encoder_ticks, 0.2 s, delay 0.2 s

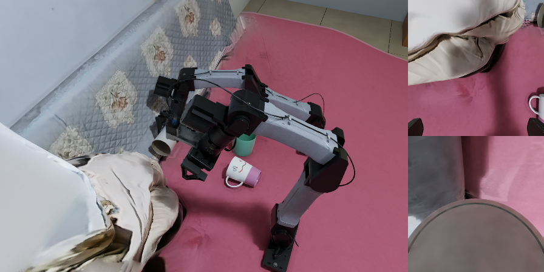R joints 19 158 154 -69 -36 111, 512 26 90, 3 64 -77, -100 -3 -6, 76. L joints 14 79 102 -86 6 11, 275 300 357, 46 1 -89, 2 -100 0, 92. Camera 31 801 1047, 27 -63 -73, -92 -40 0
2260,3848,3797,1263,1635,3313,76,2204,2943,3211,1065,2112,2175,92

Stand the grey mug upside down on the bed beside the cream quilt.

2259,3833,3770,1283,1634,3313,35,2204,2943,3211,1065,2112,2175,92
